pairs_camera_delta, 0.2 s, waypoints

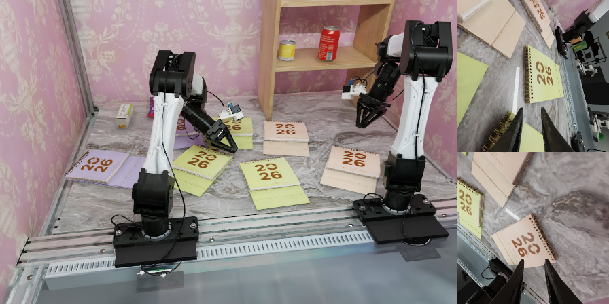R 424 -91 1137, -36 85 38, 72 0 69, 32. L 13 -14 1119, 75 65 -5, 10 -19 -98, 28. Camera 657, 0 -83 -55

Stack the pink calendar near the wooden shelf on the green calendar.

R: position x=-7 y=-1 z=+3 rotation rx=+0.0 ry=+1.5 rz=+1.2 grip=-1 | L: position x=-11 y=-5 z=-5 rotation rx=-0.2 ry=-2.0 rz=+0.7 grip=+1
